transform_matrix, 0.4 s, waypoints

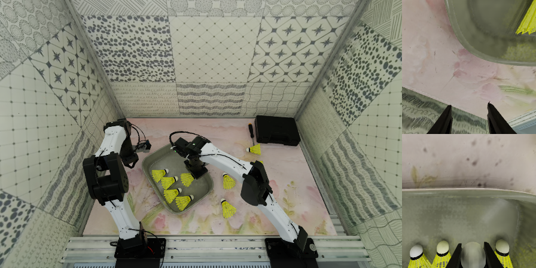R 294 86 84, 5 3 -100, -80 -60 -6, 26. L 340 409 107, -9 12 -99, -79 -62 0, 40. Camera -106 62 878, 63 0 -77, 0 -100 0
right matrix: 0.599 -0.799 0.052 0.294 -0.800 -0.599 0.026 0.086 0.010 -0.057 -0.998 0.084; gripper: 0.026
left matrix: 0.612 -0.786 -0.090 0.340 -0.777 -0.618 0.118 0.409 -0.149 -0.002 -0.989 0.107; gripper: 0.040

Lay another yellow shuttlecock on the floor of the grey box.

right matrix: 0.531 -0.846 0.051 0.294 -0.847 -0.530 0.030 0.094 0.002 -0.059 -0.998 0.054; gripper: 0.021
left matrix: 0.605 -0.791 -0.095 0.340 -0.781 -0.612 0.121 0.409 -0.154 0.001 -0.988 0.108; gripper: 0.041
